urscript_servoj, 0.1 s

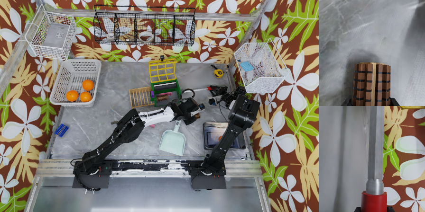R joints -28 127 66 29 -67 -114, 488 -385 69, 72 66 -20, 23 5 97, 24. L joints -61 145 120 -27 2 7, 299 -252 27, 26 -55 -79, -93 -35 -6, 36. Camera -161 -26 981, 49 -2 -87, 0 -100 2
servoj([-0.4904, 2.2129, 1.1469, 0.5016, -1.1652, -1.9813]) # right
rq_move(188) # right
servoj([-1.0578, 2.5364, 2.0962, -0.4732, 0.0426, 0.1219]) # left
rq_move(154) # left

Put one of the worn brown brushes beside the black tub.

rq_move(205) # right
servoj([-1.0548, 2.5428, 2.0930, -0.4659, 0.0384, 0.1187]) # left
rq_move(168) # left
